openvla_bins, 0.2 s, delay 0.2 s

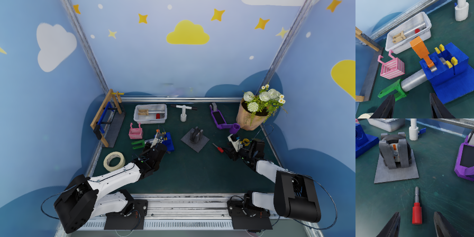R 293 168 886, -56 -20 81, 77 -48 41, 43. L -143 142 837, -17 -39 90, 89 33 31, 49. Camera 870, 0 -65 -76

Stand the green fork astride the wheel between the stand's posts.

128 128 128 128 128 128 115 124 132 130 120 121 155 147
